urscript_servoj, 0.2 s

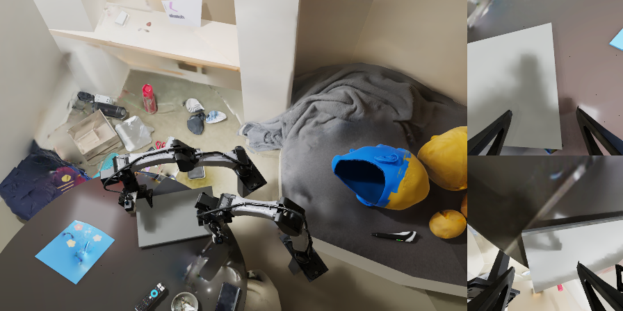R joints 131 105 81 -51 1 -117, -260 78 50, -18 21 -96, -91 35 24, 91. L joints 162 152 150 -94 -35 -81, -486 288 38, -12 -58 -81, -89 42 -18, 92. Camera -489 -466 1821, 23 38 -90, 85 -53 0
servoj([2.2781, 1.8325, 1.4181, -0.8836, 0.0150, -2.0503]) # right
rq_move(2) # right
servoj([2.8211, 2.6481, 2.6176, -1.6337, -0.6131, -1.4161]) # left
rq_move(0) # left

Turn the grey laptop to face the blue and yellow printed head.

servoj([2.2812, 1.8799, 1.4112, -0.8744, -0.0180, -2.0670]) # right
rq_move(1) # right
servoj([2.8234, 2.6626, 2.6188, -1.6474, -0.6235, -1.4369]) # left
